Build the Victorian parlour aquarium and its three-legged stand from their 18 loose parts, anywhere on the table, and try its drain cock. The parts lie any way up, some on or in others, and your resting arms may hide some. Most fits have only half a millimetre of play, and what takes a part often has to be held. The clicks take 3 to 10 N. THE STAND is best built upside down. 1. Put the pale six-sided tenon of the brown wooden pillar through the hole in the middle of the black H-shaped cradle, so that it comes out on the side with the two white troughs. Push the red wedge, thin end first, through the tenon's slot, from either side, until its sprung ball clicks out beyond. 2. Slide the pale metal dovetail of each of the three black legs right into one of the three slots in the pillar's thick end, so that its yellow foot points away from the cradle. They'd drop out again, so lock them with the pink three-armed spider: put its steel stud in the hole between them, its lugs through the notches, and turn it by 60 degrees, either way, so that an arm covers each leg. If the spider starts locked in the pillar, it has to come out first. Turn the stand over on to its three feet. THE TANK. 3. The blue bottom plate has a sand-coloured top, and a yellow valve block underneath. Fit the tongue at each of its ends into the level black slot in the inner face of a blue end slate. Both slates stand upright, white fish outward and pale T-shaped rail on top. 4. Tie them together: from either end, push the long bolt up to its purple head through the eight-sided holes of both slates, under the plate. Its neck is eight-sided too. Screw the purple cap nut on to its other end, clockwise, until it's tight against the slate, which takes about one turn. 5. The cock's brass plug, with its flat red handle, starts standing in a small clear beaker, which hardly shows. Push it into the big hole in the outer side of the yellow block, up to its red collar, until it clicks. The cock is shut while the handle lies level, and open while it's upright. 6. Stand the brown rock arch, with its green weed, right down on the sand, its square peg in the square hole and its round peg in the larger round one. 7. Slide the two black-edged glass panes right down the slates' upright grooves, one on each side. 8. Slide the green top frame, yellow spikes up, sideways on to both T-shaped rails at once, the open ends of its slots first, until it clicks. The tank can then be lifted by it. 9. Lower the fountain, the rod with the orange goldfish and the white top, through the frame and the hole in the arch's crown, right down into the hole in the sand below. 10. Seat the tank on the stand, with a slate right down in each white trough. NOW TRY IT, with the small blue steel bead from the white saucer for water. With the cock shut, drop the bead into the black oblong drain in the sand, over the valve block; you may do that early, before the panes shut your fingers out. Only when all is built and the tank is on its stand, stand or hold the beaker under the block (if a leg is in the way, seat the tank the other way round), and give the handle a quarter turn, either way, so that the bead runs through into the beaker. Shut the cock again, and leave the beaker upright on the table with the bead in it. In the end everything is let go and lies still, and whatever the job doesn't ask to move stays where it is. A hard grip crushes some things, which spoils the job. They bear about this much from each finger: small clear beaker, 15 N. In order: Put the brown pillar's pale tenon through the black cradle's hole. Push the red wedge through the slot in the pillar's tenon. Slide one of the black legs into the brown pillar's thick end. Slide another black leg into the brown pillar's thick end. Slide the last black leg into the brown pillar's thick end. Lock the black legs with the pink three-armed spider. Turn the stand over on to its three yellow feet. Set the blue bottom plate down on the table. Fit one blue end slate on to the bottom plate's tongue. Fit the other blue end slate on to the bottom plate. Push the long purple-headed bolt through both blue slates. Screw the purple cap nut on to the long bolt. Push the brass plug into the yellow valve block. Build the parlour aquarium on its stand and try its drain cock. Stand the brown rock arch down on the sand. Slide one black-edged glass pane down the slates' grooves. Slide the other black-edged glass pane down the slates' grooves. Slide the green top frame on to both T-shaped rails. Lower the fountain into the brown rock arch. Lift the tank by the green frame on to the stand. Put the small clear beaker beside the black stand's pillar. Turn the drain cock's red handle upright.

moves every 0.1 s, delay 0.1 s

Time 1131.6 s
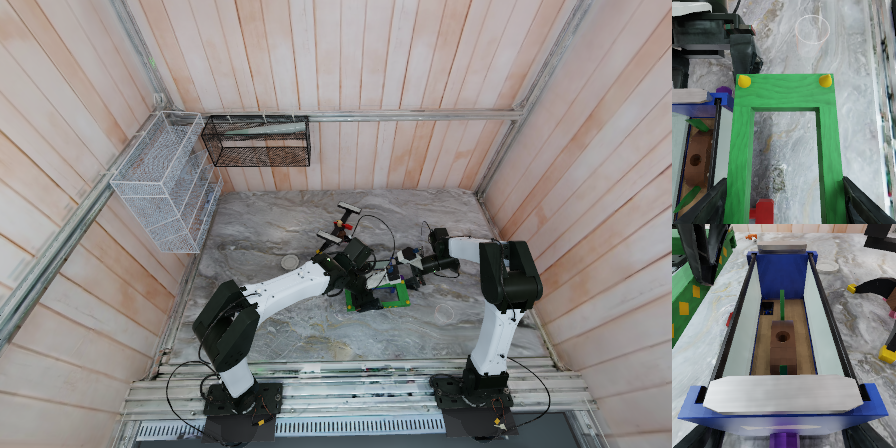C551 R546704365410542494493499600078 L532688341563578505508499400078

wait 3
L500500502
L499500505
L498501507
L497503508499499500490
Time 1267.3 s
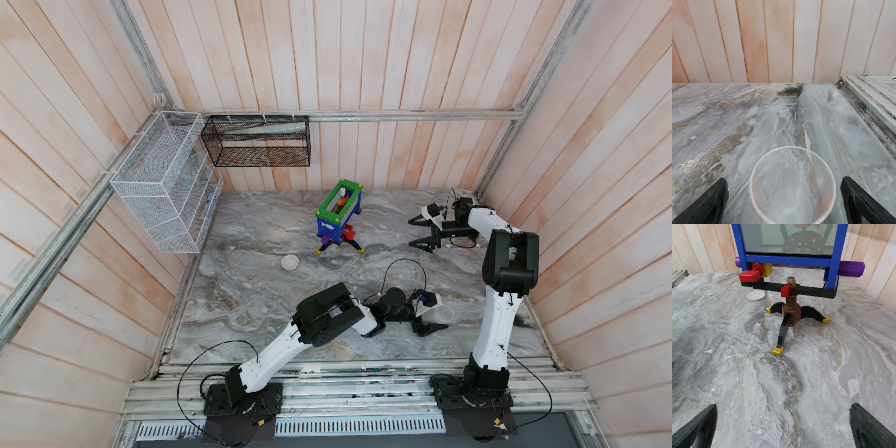C551 R562688396406531513515503599092 L583709335599512503503501400081

L503500497500501500485
L503500497500500500492
L503500498
L502500499
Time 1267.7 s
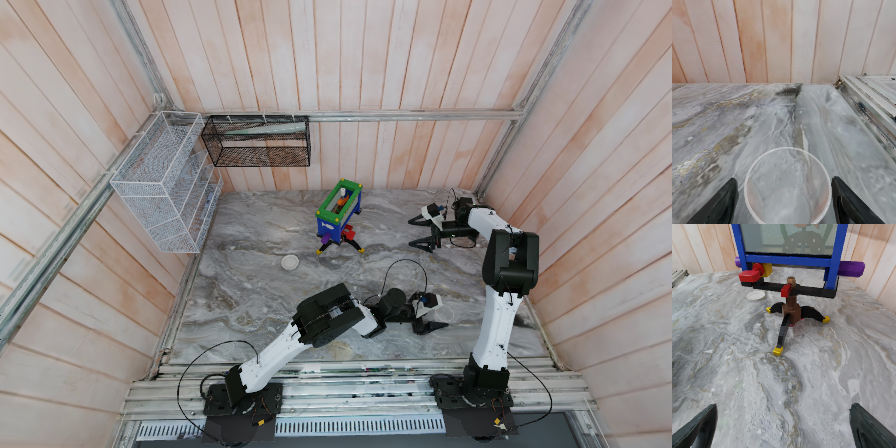C551 R562688396406531513515503599092 L584709334599512503502501400067

hold
hold
L501499502
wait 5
L501499501500500499495
L501499501500500499495
L501500501500500500495
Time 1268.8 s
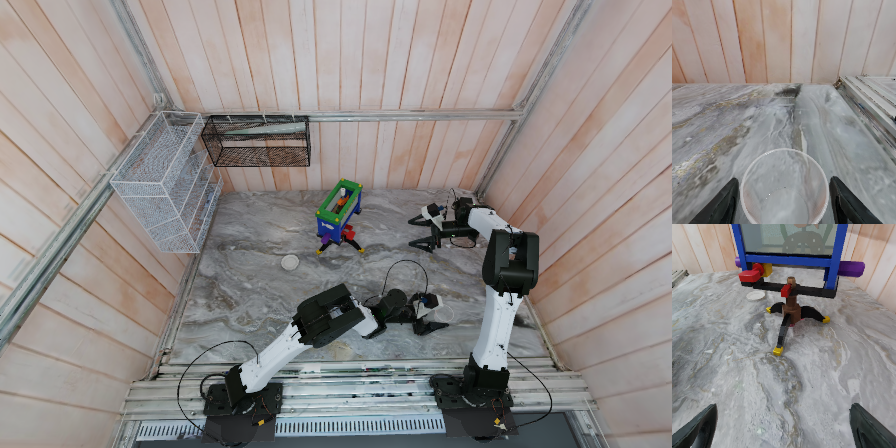C551 R562688396406531513515503599092 L584709334599512503503500400063

hold
hold
hold
hold
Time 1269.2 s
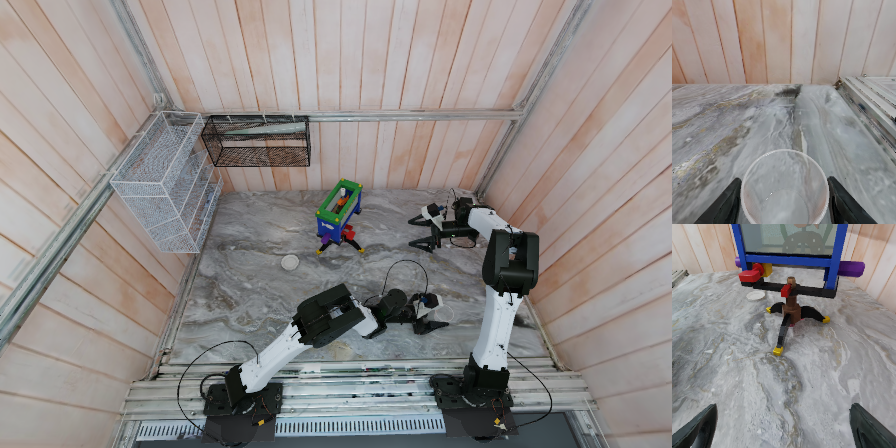C551 R562688396406531513515503599092 L584709334599512503503500400060

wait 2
L499502500
L499502500
L499502500
L499502500
L499502500500500500495
L499502500500500500495
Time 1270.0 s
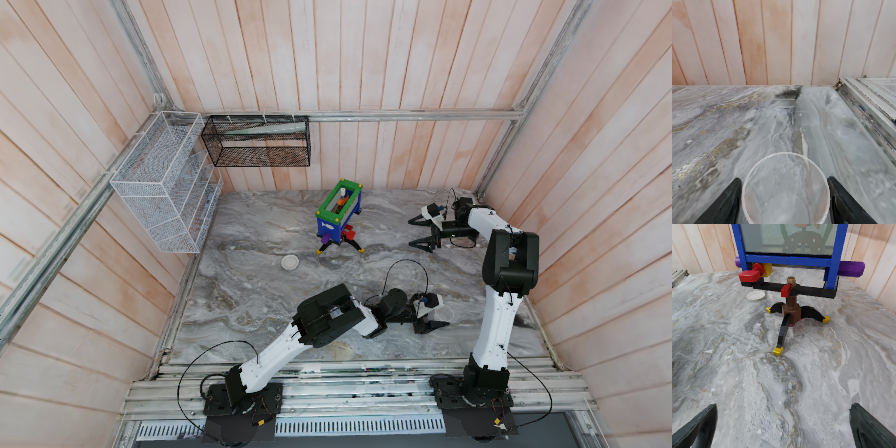C551 R562688396406531513515503599092 L584708334599512503503501400059

hold
L499502500
L499502500
L499502500
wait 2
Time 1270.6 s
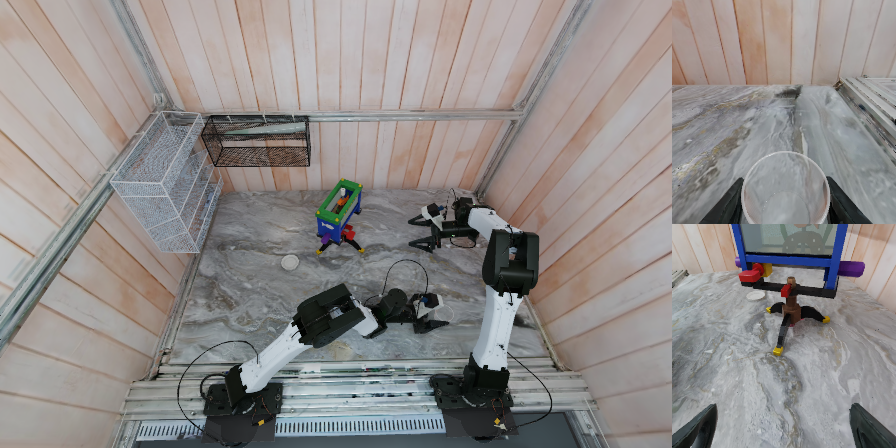C551 R562688396406531513515503599092 L584709334599512503503500400056

hold
hold
hold
hold
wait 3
